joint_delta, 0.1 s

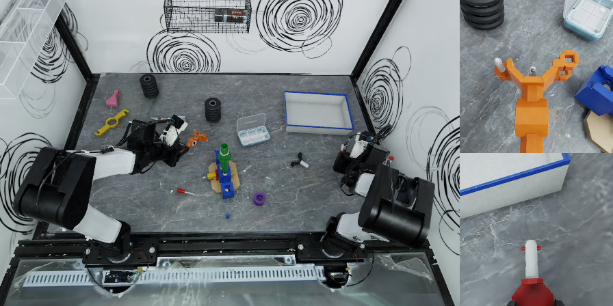R joints -28 74 13 21 -17 2, 291 -404 57, 79 -10 -60, -27 -94 -20, 27. L joints -16 84 30 10 26 13, 315 137 83, 51 -60 -61, -68 -72 15, 13. Camera -196 20 860, 53 -4 -85, -3 -100 3

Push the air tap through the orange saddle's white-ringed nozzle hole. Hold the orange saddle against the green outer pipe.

R536436511417462592489 L478559586414589511487
